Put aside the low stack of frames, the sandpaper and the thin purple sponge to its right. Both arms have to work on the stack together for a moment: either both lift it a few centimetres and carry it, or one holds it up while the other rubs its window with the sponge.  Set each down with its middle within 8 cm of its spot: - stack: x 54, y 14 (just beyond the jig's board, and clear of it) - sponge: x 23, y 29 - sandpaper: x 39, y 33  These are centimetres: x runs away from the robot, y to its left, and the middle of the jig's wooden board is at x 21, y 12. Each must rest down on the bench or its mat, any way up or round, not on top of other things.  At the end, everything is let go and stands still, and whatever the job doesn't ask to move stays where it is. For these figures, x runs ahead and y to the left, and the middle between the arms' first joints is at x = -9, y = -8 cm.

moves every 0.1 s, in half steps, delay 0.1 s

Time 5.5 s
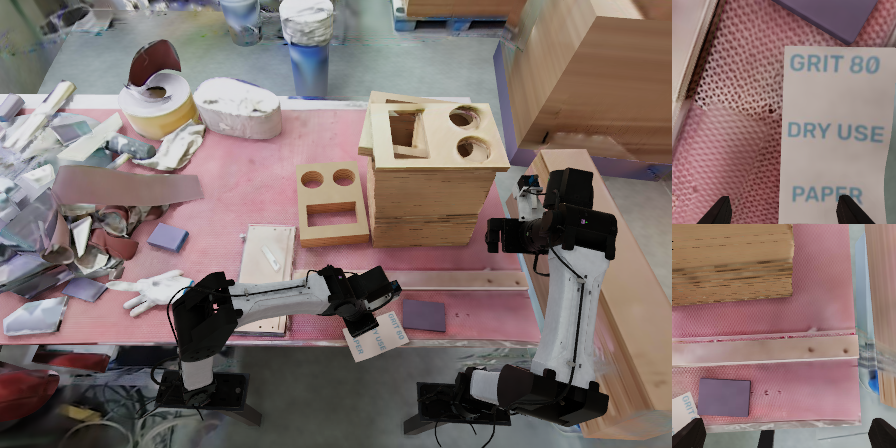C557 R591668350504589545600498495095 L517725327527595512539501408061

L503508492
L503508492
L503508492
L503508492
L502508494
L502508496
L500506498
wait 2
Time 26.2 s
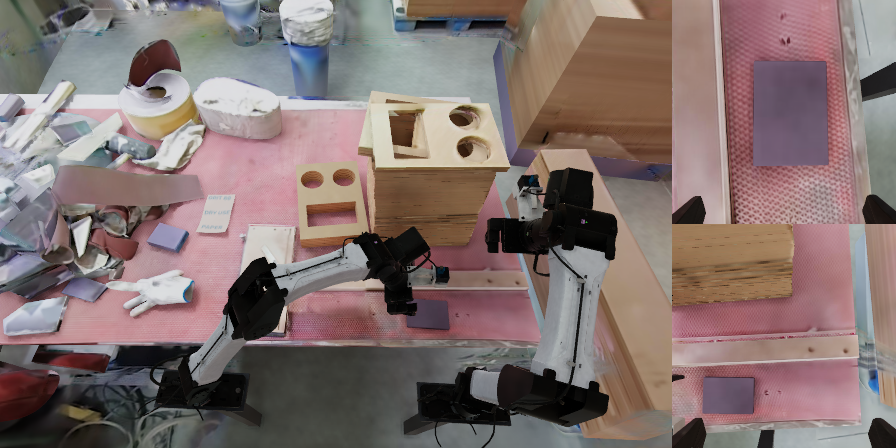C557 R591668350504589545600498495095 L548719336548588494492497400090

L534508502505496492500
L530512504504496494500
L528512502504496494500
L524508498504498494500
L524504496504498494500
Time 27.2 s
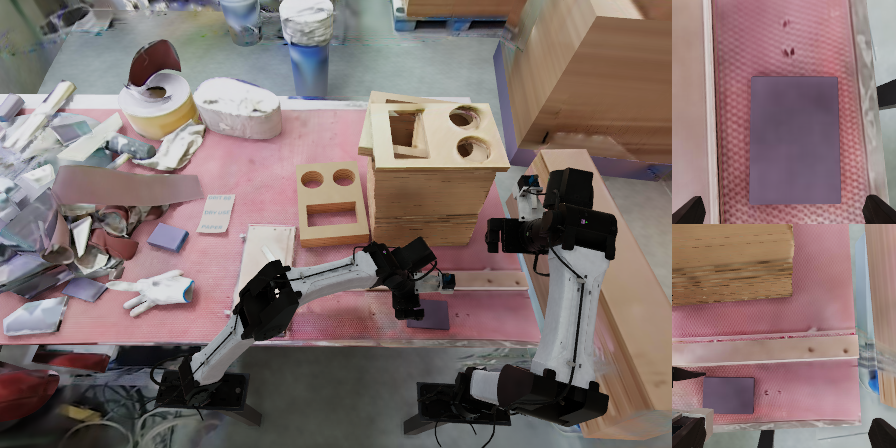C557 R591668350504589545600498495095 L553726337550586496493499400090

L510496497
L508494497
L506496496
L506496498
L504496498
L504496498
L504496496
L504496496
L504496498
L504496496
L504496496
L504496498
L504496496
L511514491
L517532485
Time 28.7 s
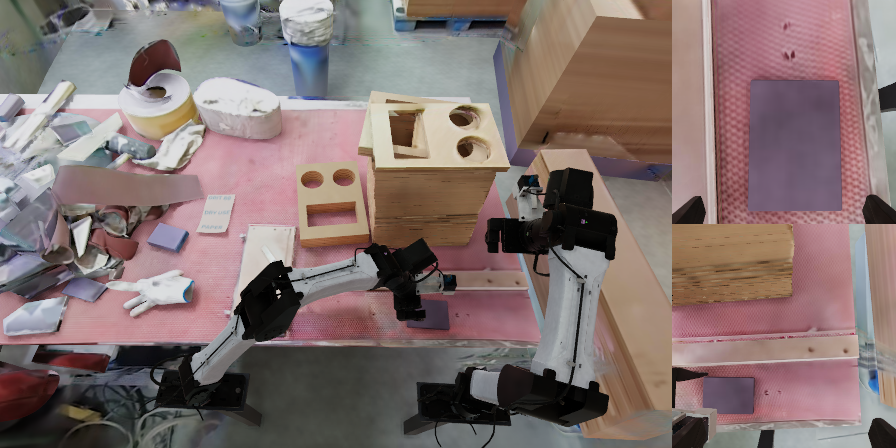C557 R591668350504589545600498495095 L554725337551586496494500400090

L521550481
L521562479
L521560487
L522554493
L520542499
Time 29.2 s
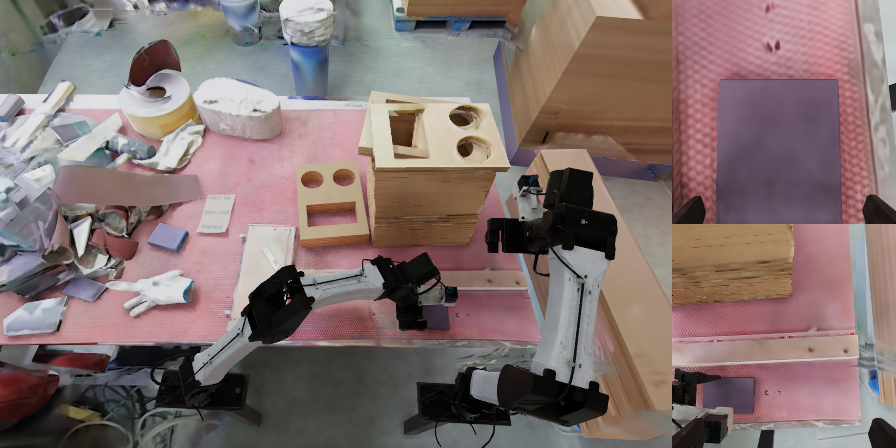C557 R591668350504589545600498495095 L557736333549587495493499400090

L518538499
L514530499
L510532497
L502530494498500502495
L496530494498500506495
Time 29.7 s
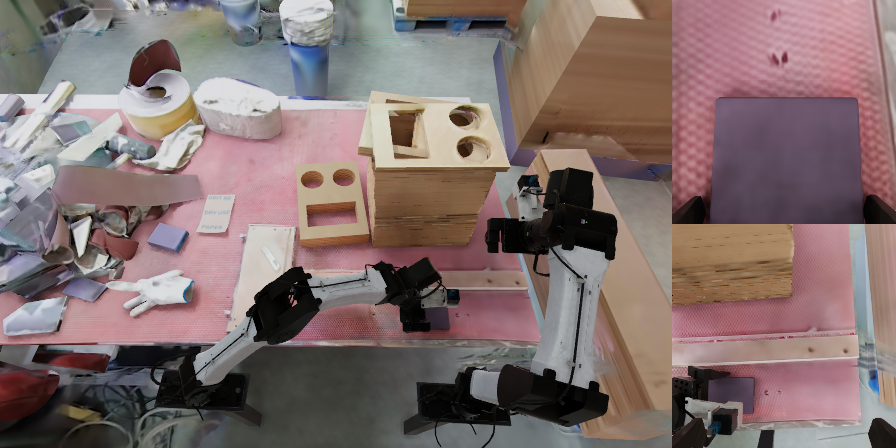C557 R591668350504589545600498495095 L561739334553585497493501400089

L493530492497500508490
L491530491497500508490
L489530491497500508490
L489530491497500510490
L489530491497500510490
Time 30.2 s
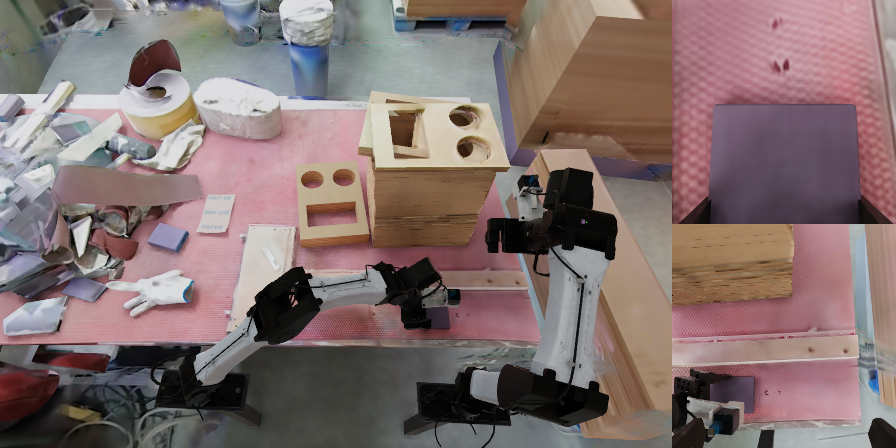C557 R591668350504589545600498495095 L561739334555584497493501400072

L487530491497500510490
L487530491497500510495
L487530491497500510495
L476484492497500510495
L466436492497500510505
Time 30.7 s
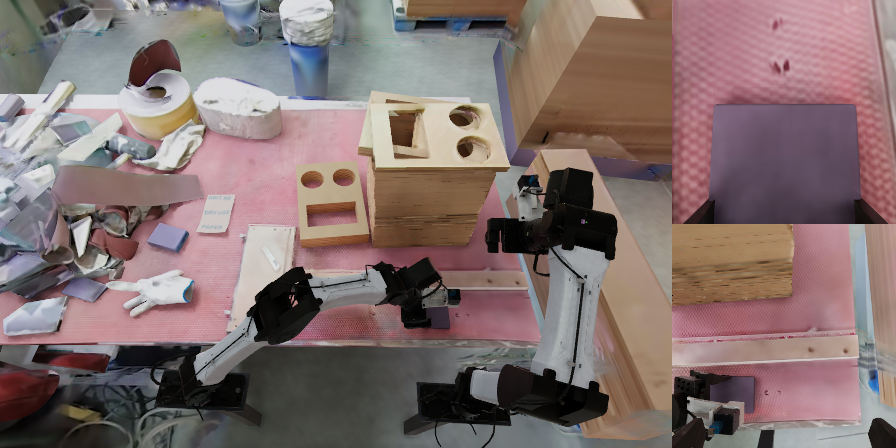C557 R591668350504589545600498495095 L561739334555584497493501400072

L444398494497500510500
L426358497497500508500
L444366496
L433366506502500494500
L419380507502500494500
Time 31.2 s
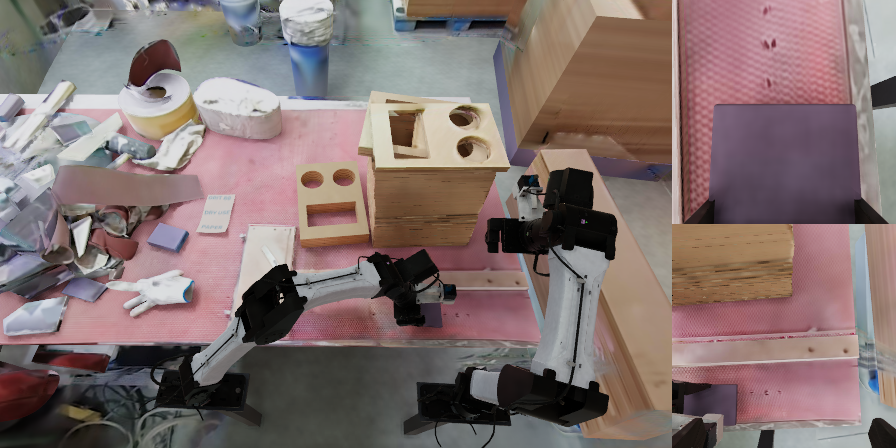C557 R591668350504589545600498495095 L553728333549587496494498400072

L416402505
L431404506502504494500
L464420502503504490500
L480442495503506492500
L490456493503506492500
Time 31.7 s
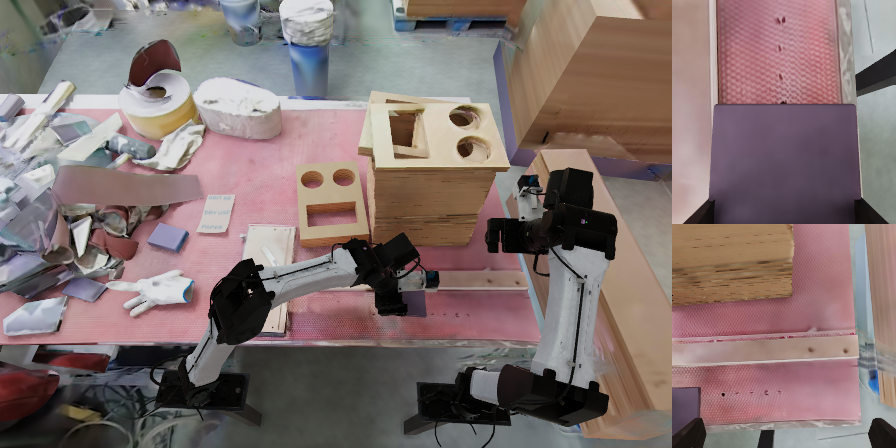C557 R591668350504589545600498495095 L541717335548588496496498400072

L494460494503504492500
L496458494503504492500
L498454496503504490500
L498452496503504490500
L498452496503504490500
L498452496503504490500
L498452496503504490500
L498452498503504490500
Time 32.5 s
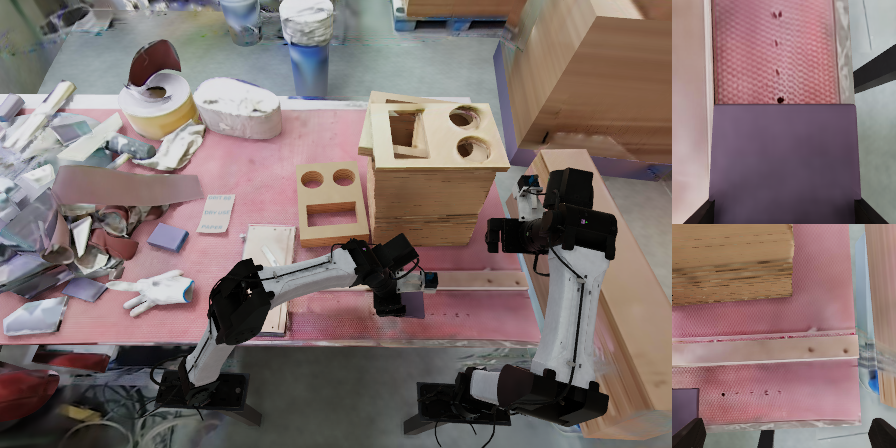C557 R591668350504589545600498495095 L540718334547588496495498400072

L498456498503502490500
L500464500503502492500
L500478502
L500486502
L500488502
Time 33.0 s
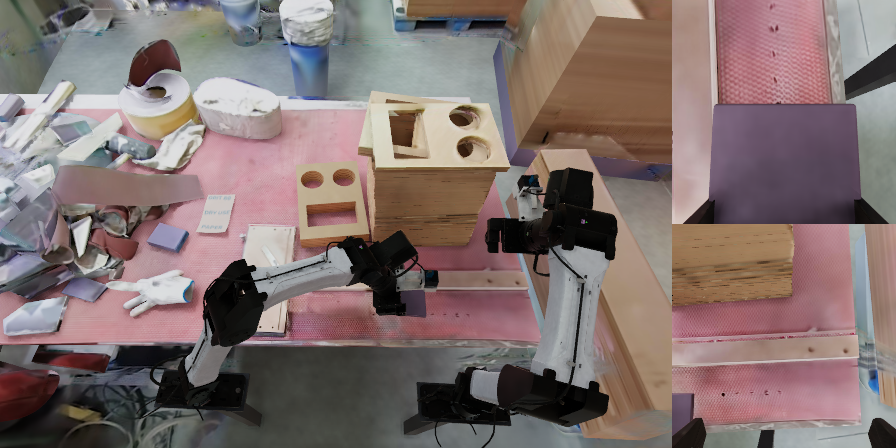C557 R591668350504589545600498495095 L540713333550586496493499400072

L500488502
L500488502
L500488502
L500488502
L500488502
L500488502
L500490502
L500492502
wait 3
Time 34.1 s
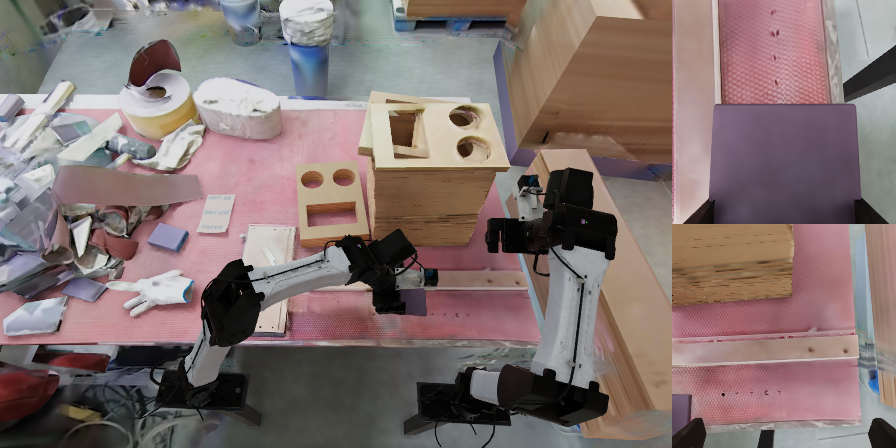C557 R591668350504589545600498495095 L540712334551586496493499400072

hold
L471502508500488500500
L443502516500478500500
L424500523500468500500
L426490535502462496500
L431490540504458494500
L433498538504460496500
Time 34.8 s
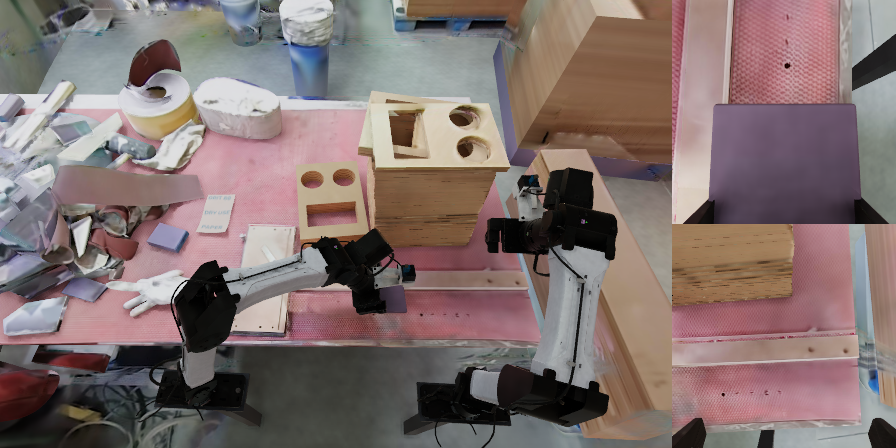C557 R591668350504589545600498495095 L525712336550587502508498400072

L431502540504458498500
L429504540504458498500
L427504539504458498500
L425502539504458498500
L425502539504456498500
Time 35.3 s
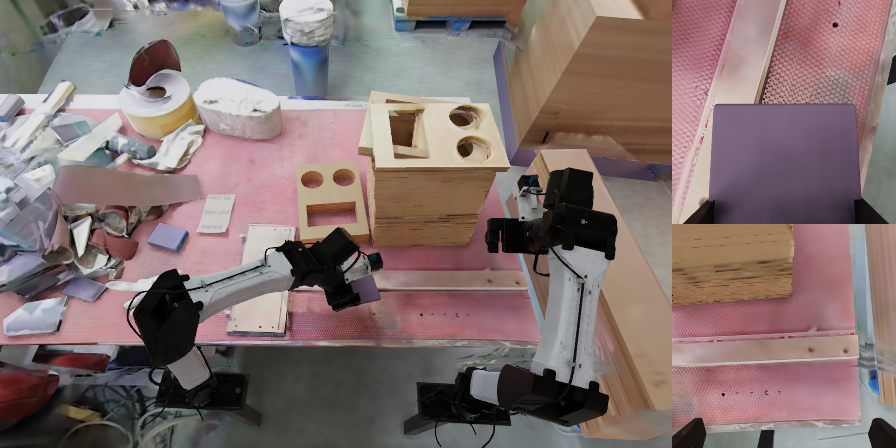C557 R591668350504589545600498495095 L508712340548587514530499405072

L427502539504458498500
L423504537504458500500
L421506539502458500500
L423506537502458500500
L421508537502458500500
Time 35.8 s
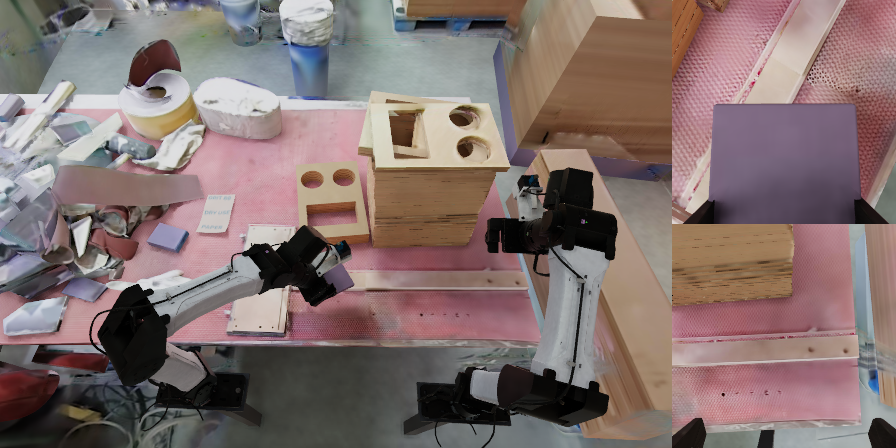C557 R591668350504589545600498495095 L492711345544586525551498414072

L420508535502458500500
L420508533502460502500
L418508535502460502500
L416508533502460502500
L414512531500460504500
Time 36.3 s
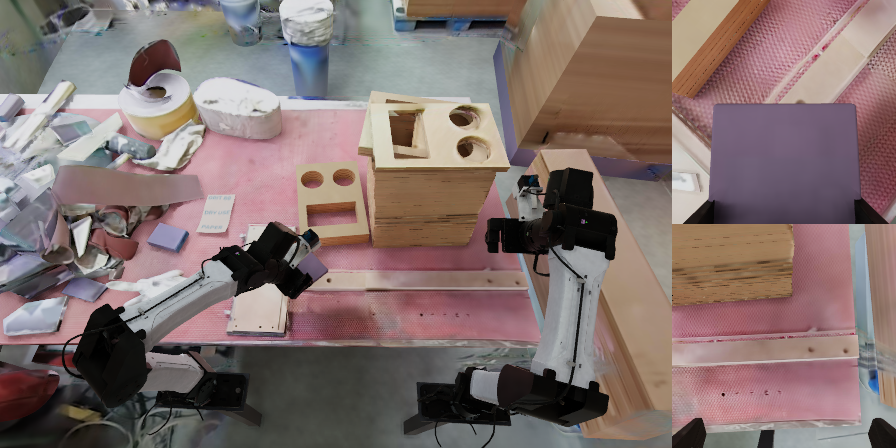C557 R591668350504589545600498495095 L475711351538585536570499428072

L412512528500460504500
L412514526498460504500
L412516524498460504500
L410516524496460504500
L410514524496460504500
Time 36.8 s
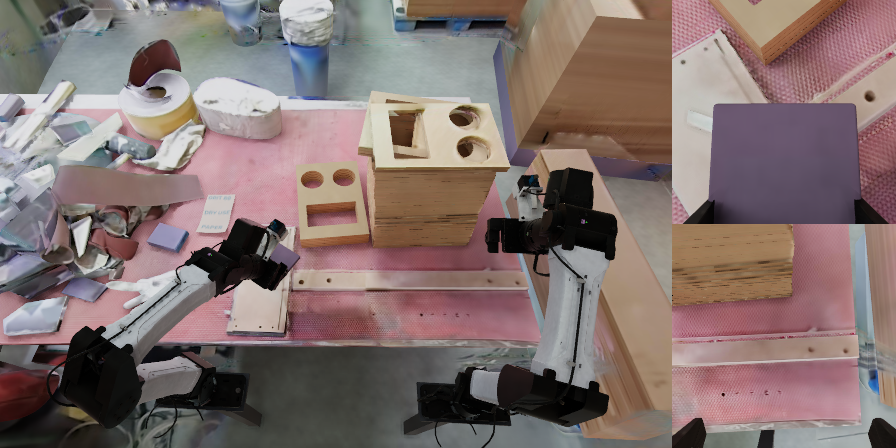C557 R591668350504589545600498495095 L458711356529585545585499447072

L412514522496462504500
L413516520496462504500
L411516520496462504500
L413516520496464504500
L413518520496462504500
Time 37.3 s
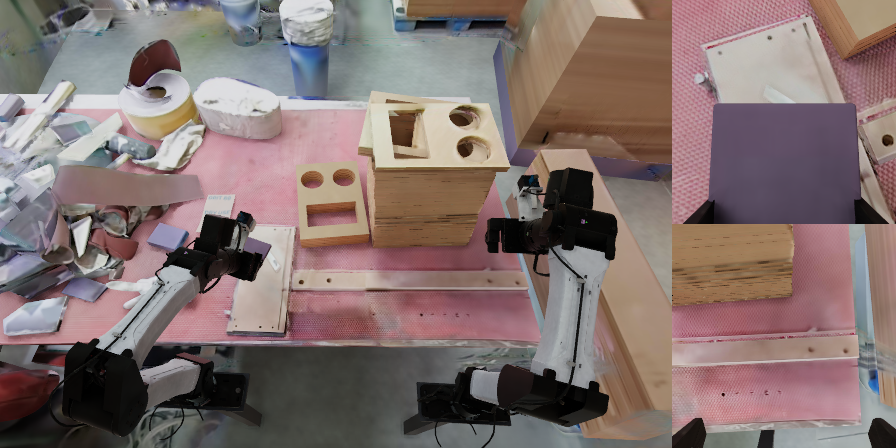C557 R591668350504589545600498495095 L441711361518585550595498469072

L413522520496462504500
L414524521496464504500
L418538525496462504500
L422552529496462504500
L426560529496464504500
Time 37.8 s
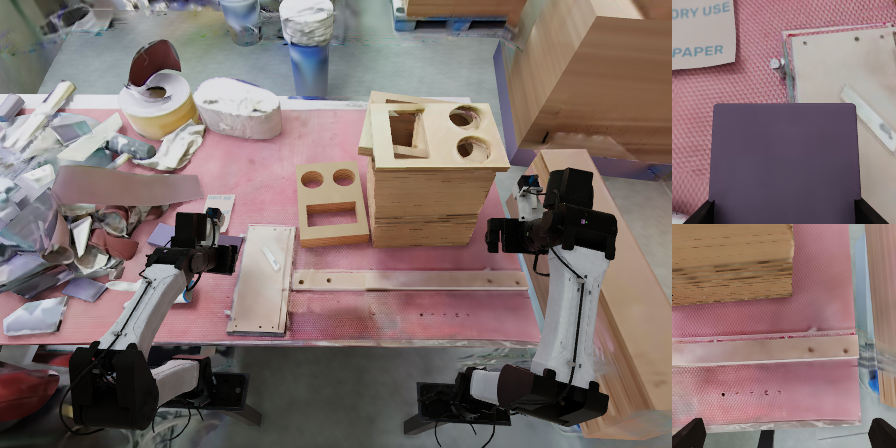C557 R591668350504589545600498495095 L425714364506586551600499491072

L438572530498472502500
L450578531502482502500
L460582531504488502500
L472564528504494502500
L482550531508496505500
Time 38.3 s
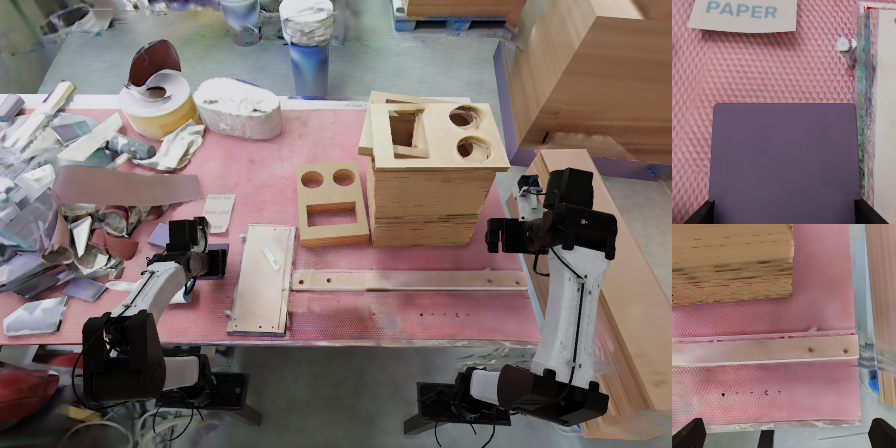C557 R591668350504589545600498495095 L415729366499588548600499504072

L490544529508500505500
L493548522506500504500
L493548516
L493540516
L493532516
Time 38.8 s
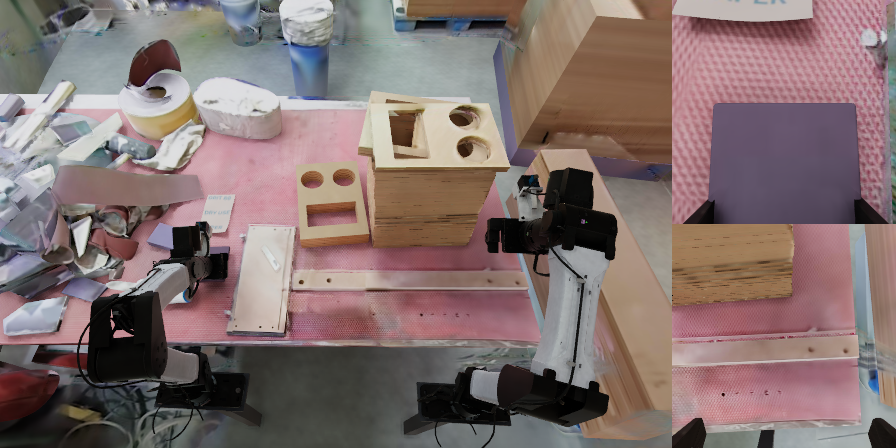C557 R591668350504589545600498495095 L414735368499587550600499503072

L493530514
L495532510
L496534506
L496536504
L494530504
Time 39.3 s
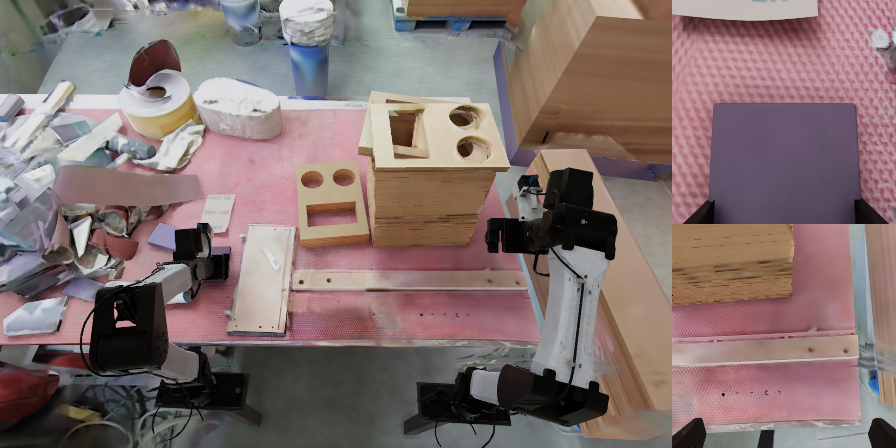C557 R591668350504589545600498495095 L414739370499586552600500503072

L494524504498498502523
L496522500496498502523
L496522498496498502514
L496522496
L496522496
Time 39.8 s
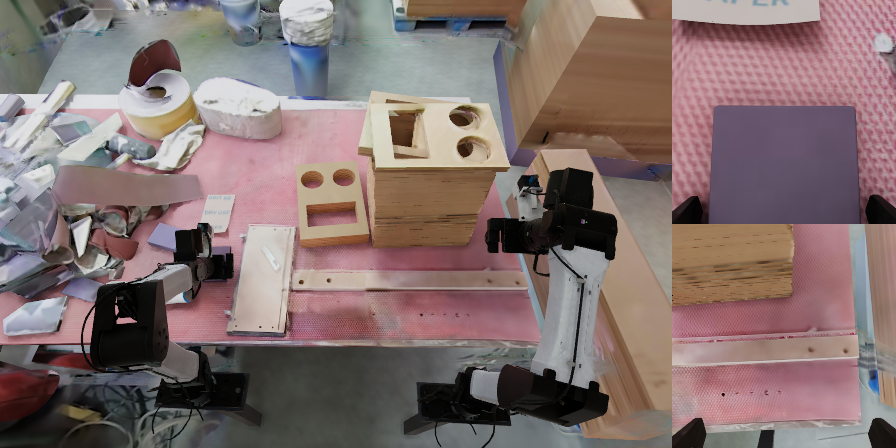C557 R591668350504589545600498495095 L414739371499585553600500503093

L496522496494498502500
L496522496494498502500
L496522496
L496522496494498502500
L496522496494498502500
L496522494494498502500
L499520492494498500500
L499522490492498499500
L499522490492498499500
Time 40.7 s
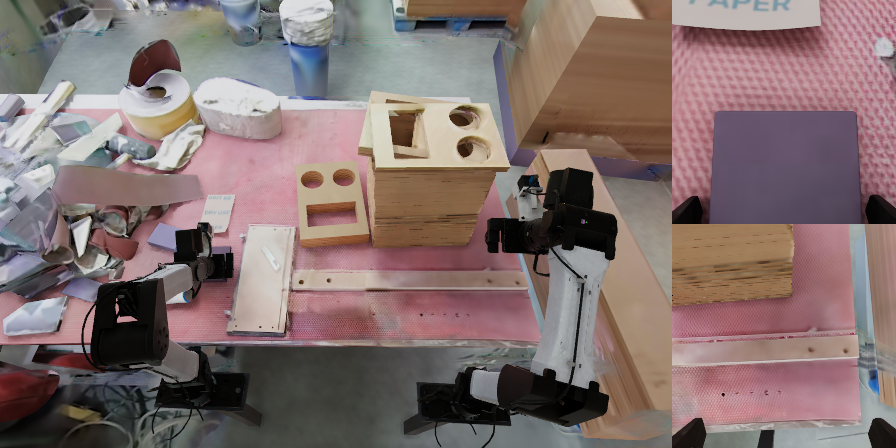C557 R591668350504589545600498495095 L414739371498584554600500503093

L499522490492498499500
L499522490492498499500
L499522490492498499500
L499522490492498499500
L499520488492498499500
L499520484490498499500
L501520482490498499500
L501520482490498499500
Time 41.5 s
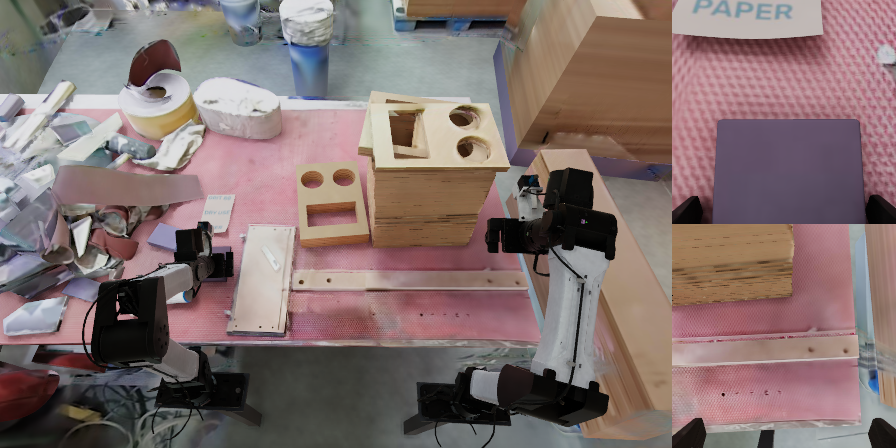C557 R591668350504589545600498495095 L413740372498583555600501503093

L501520482490498497500
L501520480490498497500
L501520480488498497500
L503520480488498497500
R472510500 L503494480488498497500
R444520502 L501470480488498497500
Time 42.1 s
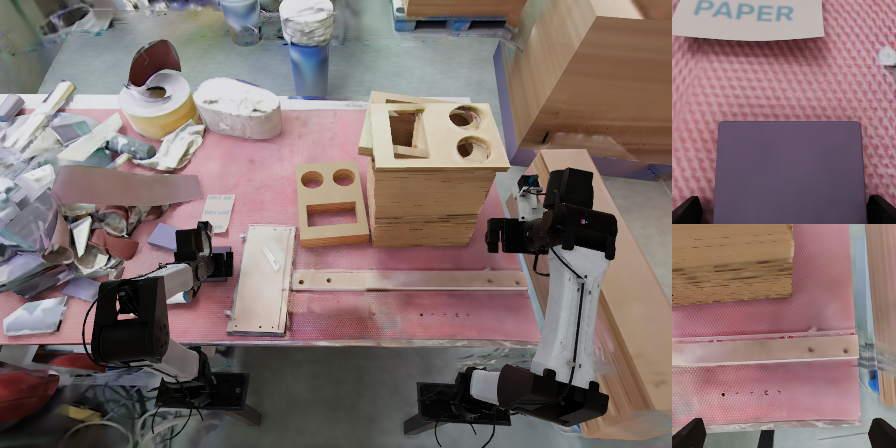C557 R591668350504589545600498495095 L413740373497583555600501503093

R424528503 L501448480490498497500
R422524503506504500493 L503424488496498498495
R427520507512510499493 L504404502502496500495
R431520510516512499500 L503398510506496500500
R431520512518514499492 L513402513506496500494
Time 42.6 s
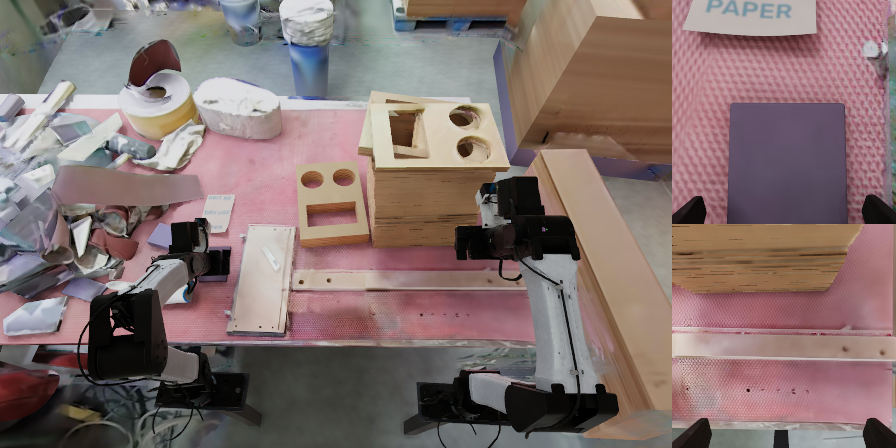C557 R572675349500590544600498502088 L413730370498586550600500503089

R433518516520514499492 L519410511504496500495
R433516518520514501495 L527412512504496500500
R433516520520514501491 L535416518506494500493
R433516520522514501491 L542420525508492503495
R431516520522514501495 L546426529508492503500
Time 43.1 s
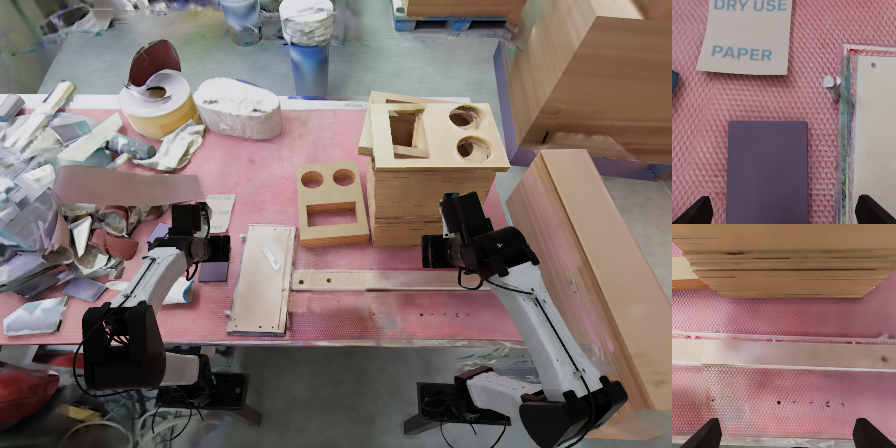C557 R555681349500587550600498503073 L420718373499587550600499503079

R431518520522514501491 L550438533508490503493
R428520521520514501492 L552452535506488502495
R428522521520514501495 L554464536506488502495
R428524523520514501491 L556468538506488502492
R426524521520512501491 L553466542510486503495
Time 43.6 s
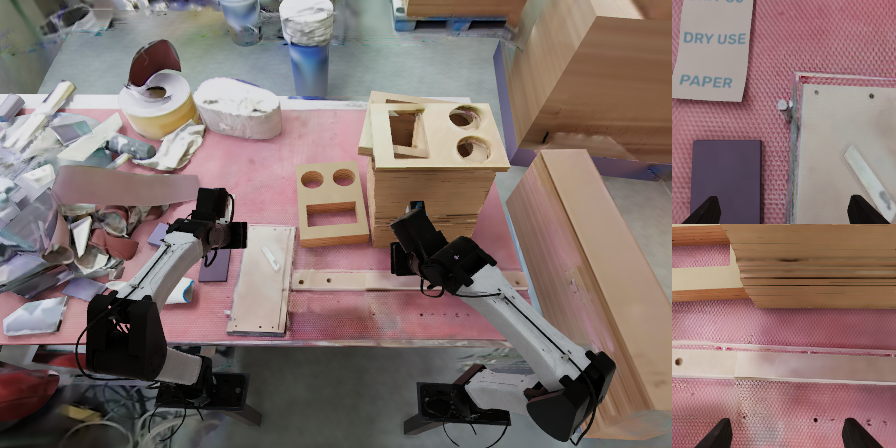C557 R539686350500582557600497504060 L432712379499587550600500503069

R426522521520512501500 L553464546510486501500
R426524523520512501492 L555464546512488501493
R426524527522512501492 L557464546512488501495
R428524529522510503495 L557464546512488501495
R433526544522510503494 L559466546510488501494
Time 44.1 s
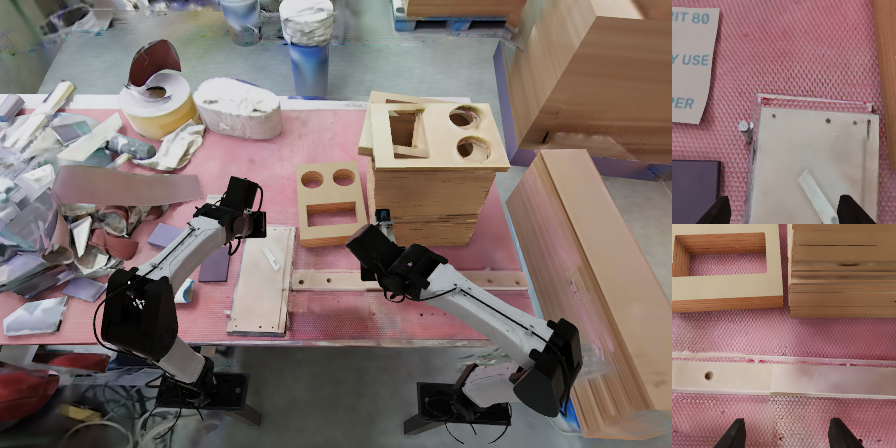C557 R524692352500579562600497503049 L444711385497586551600500505061

R438526556522508503494 L559464546510488501495
R444526565522508503500 L559466542510488503500
R459520578522506503500 L560470540510490503500
R472512588522504505500 L560474540510490503500
R486506595522502503500 L555476542510490503500
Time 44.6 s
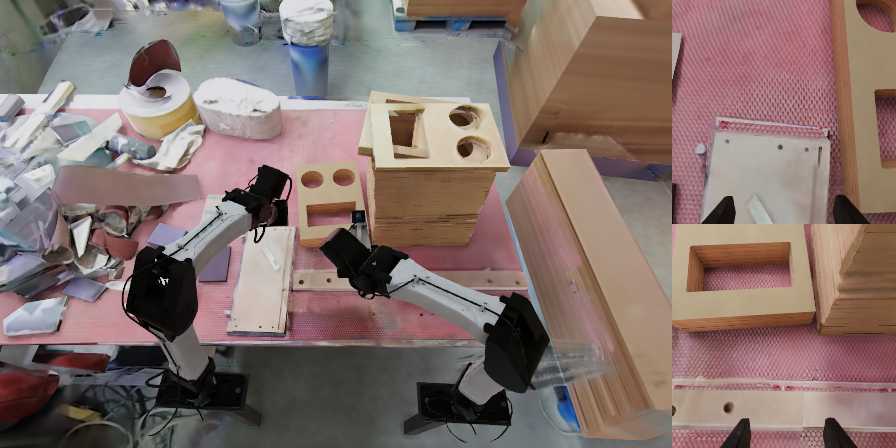C557 R512702361501574567600497502043 L458710394496585552600501507057

R500514600518502503500 L555484542510490503500
R502524596514500501500 L553492542508490501500
R500530586512498503500 L550496537508492501500
R496520562508498503500 L536492528508492501500
R495522546508496503500 L525494522508494503500
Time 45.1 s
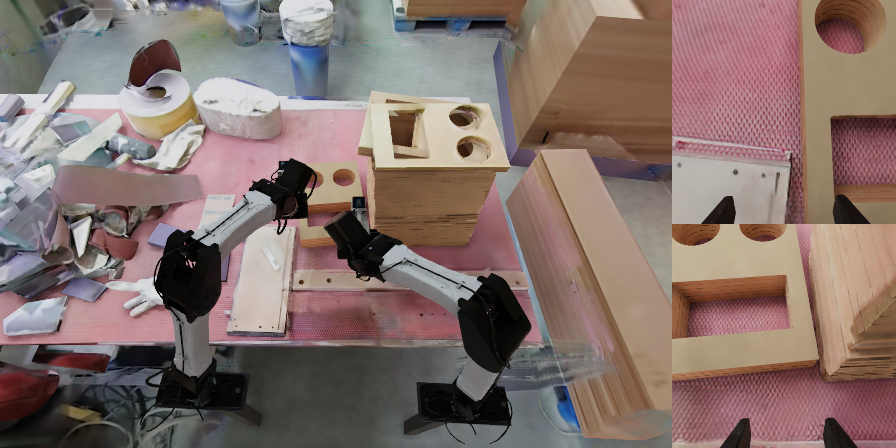C557 R514708377502571571600497499043 L469713401495585552600501508057

R498524534506498502500 L517496521510494501500
R502530530506498502500 L515498521510494501500
R506536524 L517498523510494501500
R507536518 L519494523512496501500
R505528518 L519488523512496499500
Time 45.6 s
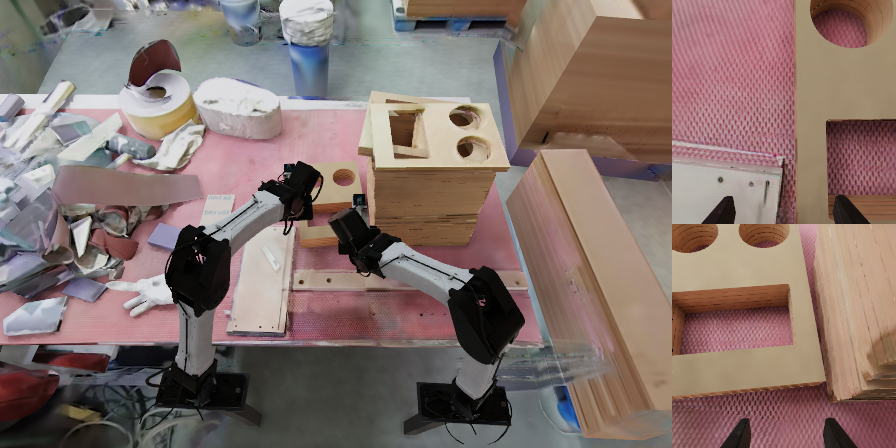C557 R514712381501569572600499500043 L471717402493586550600502509057

R505524516 L519482523514496499500
R507524516 L516480525514496499500
R507528514 L518482525514496499500
R507528514 L519482523514496499500
R505522510 L515480521514496499500
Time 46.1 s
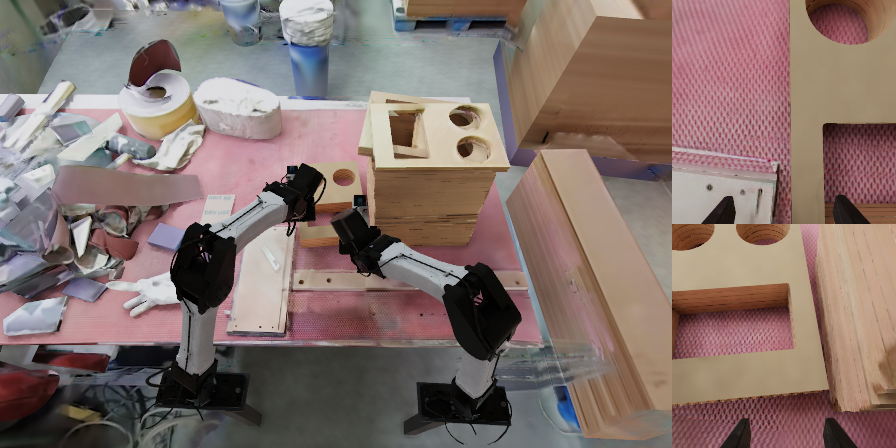C557 R515715383500569572600500501043 L472720403493586550600503509057

R505516508 L513474519514496499500
R506512506 L511472519512496499500
R506512506 L509474517512496499500
R506512504 L511474517512496499500
R508512505 L509474517512496499500
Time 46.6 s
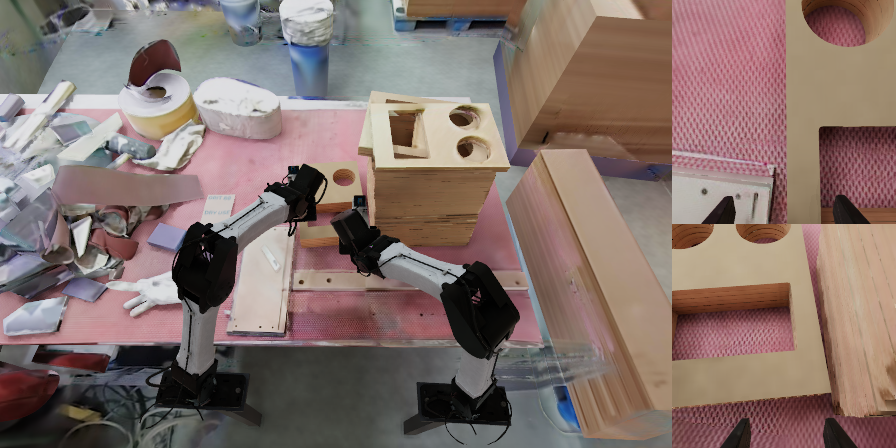C557 R515716384499569573600500501043 L472721403493586551600502510057

R508512505 L509474517512496499500
R508514505 L509474517512496499500
R508512505 L509474517512496499500
R508512505 L509474515512496499500
R506512504 L509476515510498499500
R506512504 L507482510508498499500
R508512505 L505486508
R508512505 L504488506
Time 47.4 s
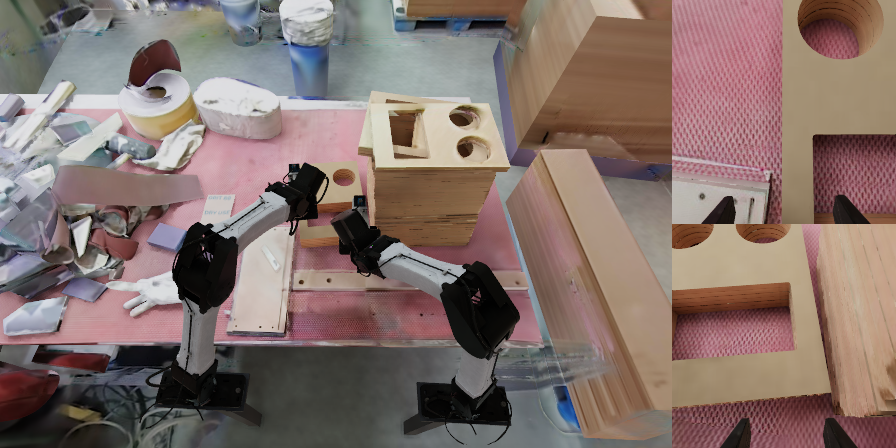C557 R515716384499569573600500501043 L473719405493584554599502511057

R508512505 L504488506
R508512505 L504488506
R508512505 L504488504
R506510504 L504488504
R502508504 L504488506
R502504502 L504488504
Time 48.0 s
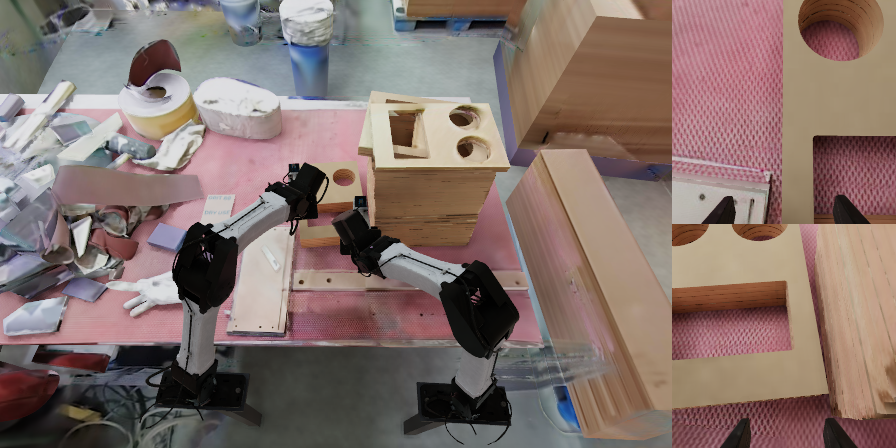C557 R515717384500569572600499501043 L473719405493584554599502511057

L504488504
L504488504
L504488504
L511500513
L521514521506502500500
L522530525
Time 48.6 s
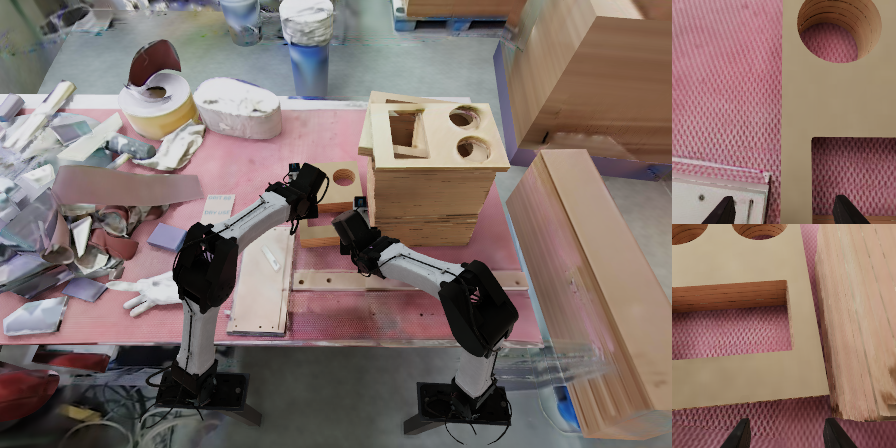C557 R515718384500569573600499501043 L474719406493583555599501511057

L519546523
L509548519
L505538518
L501530514
L497522510
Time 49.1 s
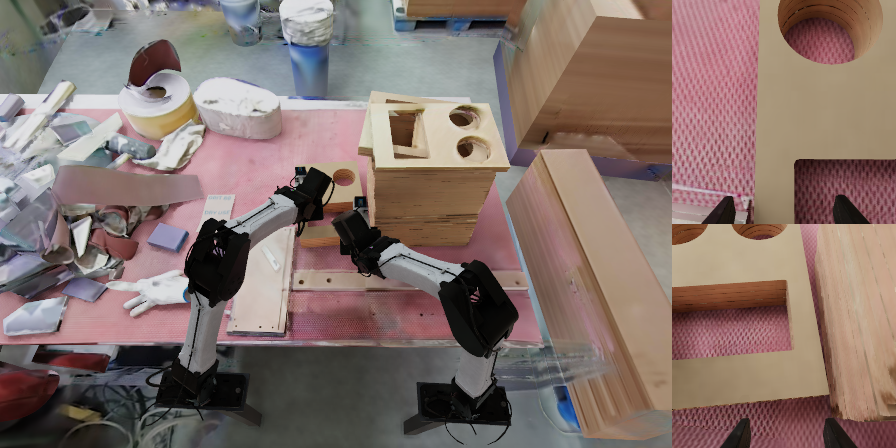C557 R516718384500569573600499501043 L477726409493582556599501510057

L496524504
L492530499
L490538497
L488542497
L490544497
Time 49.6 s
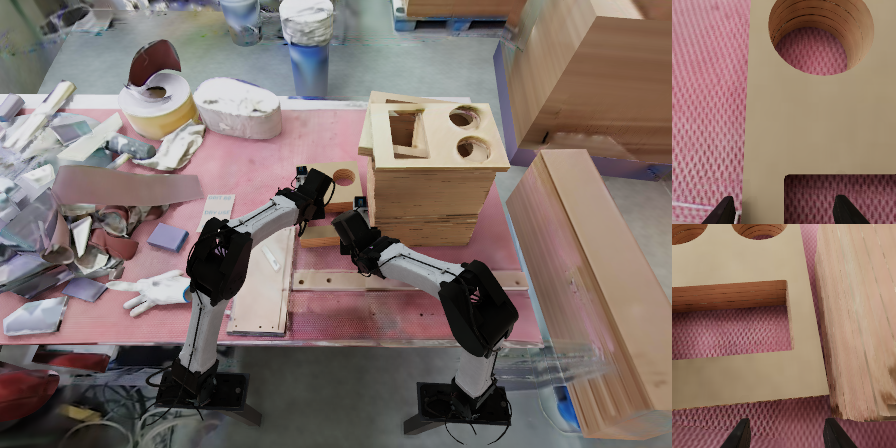C557 R516718384500569573600499501043 L478728411494581558599499510057

L490538495
L490530495
L490524493
L490522493
L490522493
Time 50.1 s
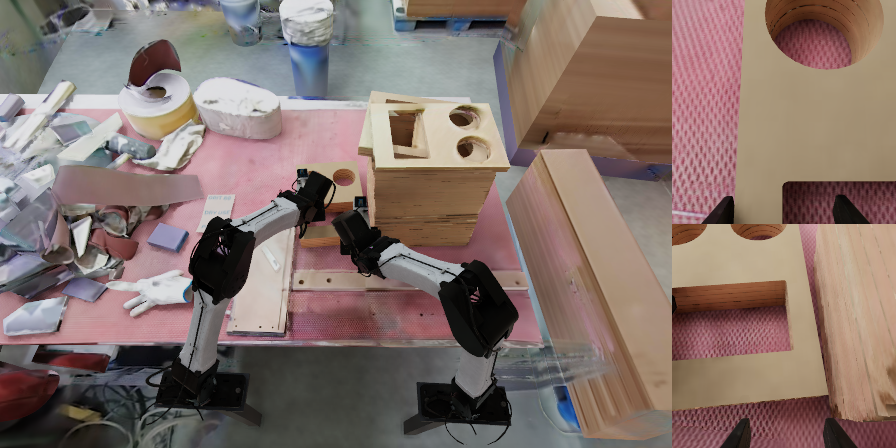C557 R516718384500569573600499501043 L478730411495581558599499510057

L490522493
L489524491496502504500
L489522491
L489522491496502504500
L490520493496502504500
L490518493
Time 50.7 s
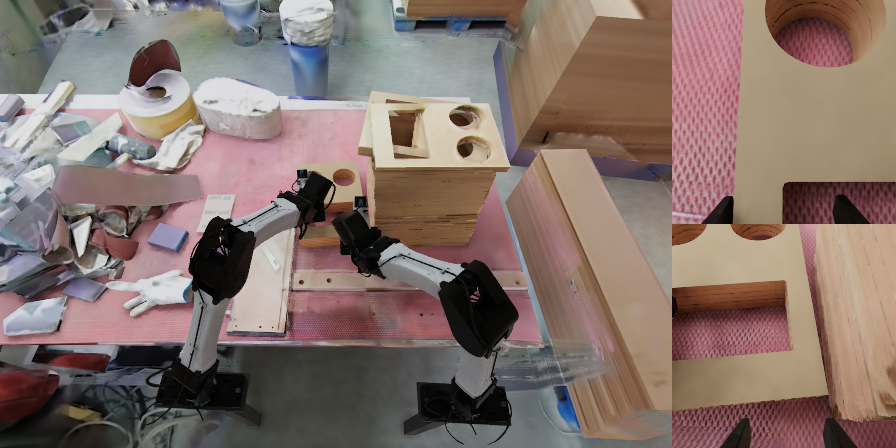C557 R516718384500569573600499501043 L478731411495581558599499510057

L488518493496502504500
L491518491496502504500
L489518491496502504500
L489518491496502504500
L489518491496502504500
L488516493496502504500
L490516493496502504500
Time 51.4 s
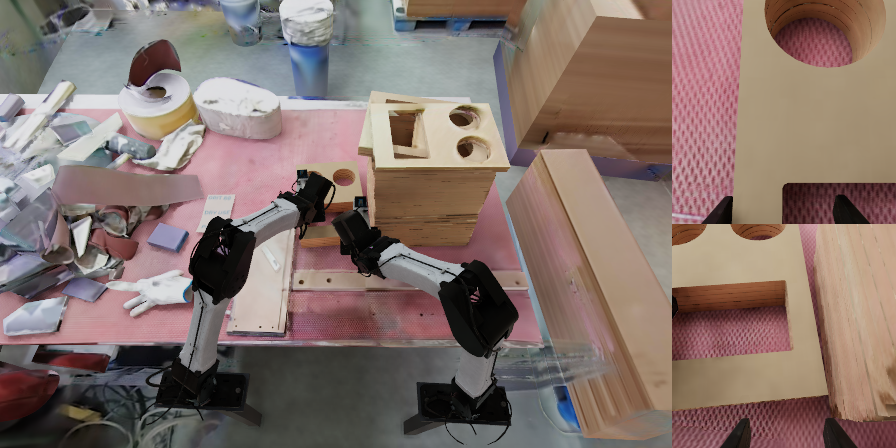C557 R516718384500569573600499501043 L478731411495581558599499510057

L491516491496502504500
L490516493496502504500
L485518491496502504500
L481522489496502504500
L475524488496502504500
L477522488496502504500
L479516491
L484508495
L486504495
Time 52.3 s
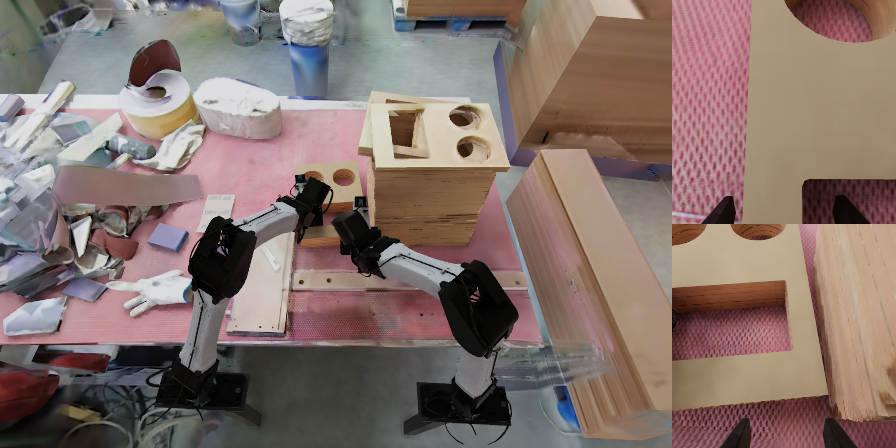C557 R516718384500569573600499501043 L476735409493582557599500511057

L490498497
L488498497
L488498495
L488498495
L488498495
L488498495
L488500495
L488498495
L488500495
L488500495
L488500495
L484496495
L482492495
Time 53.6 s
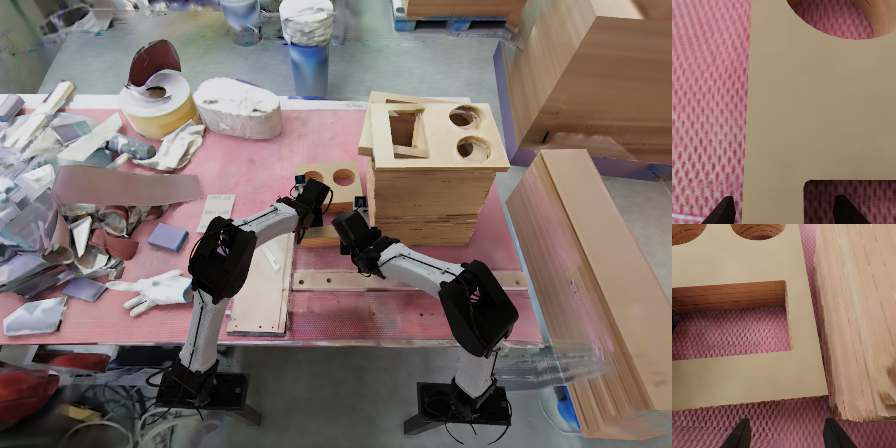C557 R516718384500569573600499501043 L476736409494582557599500511057

L484490495498502502460
L488488497500502500460
L492488495500502500461
L492488495500502500476
L492488495500502500476
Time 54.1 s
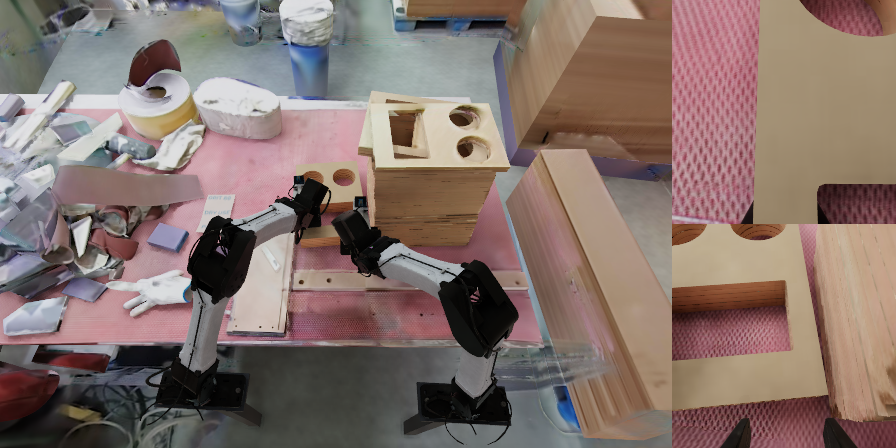C557 R516718384500569573600499501043 L475736410493582557599501511024

L492488495500502500476
L493476492500508500490
L493464488502514500490
L493454482502520500490
L494442476502526502490
L494446470500524502490
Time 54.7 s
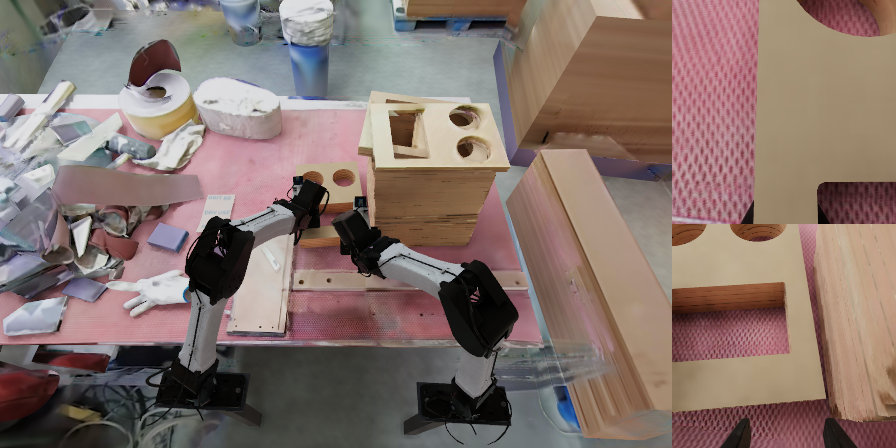C557 R516718384500569573600499501043 L474736409496581558600500507024

L498448464500522502490
L502450462500520500490
L501452458500518500490
L503454456500518500490
L505456452500518502490
